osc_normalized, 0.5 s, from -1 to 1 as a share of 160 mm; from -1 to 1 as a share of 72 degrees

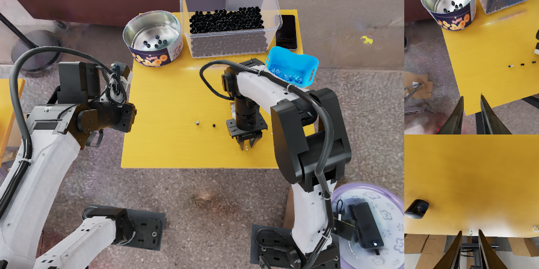R 276 -85 15, -40 -15 -90, 36 -93 0, 25. L 292 238 151, 49 -9 -87, -18 -98 0, 26. Camera 55 -5 713, 32 8 -94, 12 -99 -4

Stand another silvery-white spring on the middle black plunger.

[0.003, 0.007, 0.049, 0.001, -0.003, -0.001, 0.93, 0.000, 0.000, 0.000, 0.000, 0.000, 0.000, 0.44]
